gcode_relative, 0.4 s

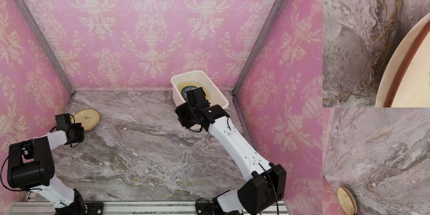R 355 -128 246, 54 38 -75, -62 -43 -66, 35. L 389 397 40, 60 4 -80, 80 8 60, 7. Camera -109 -46 883, 62 0 -78, 0 -100 0

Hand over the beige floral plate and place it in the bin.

T1 G91 G1 X0.0 Y0.0 Z0.0 A0.0 B0.0 C0.0 S35.6
T2 G91 G1 X5.9 Y-4.0 Z16.3 A0.8 B-1.1 C-1.1 S0.0
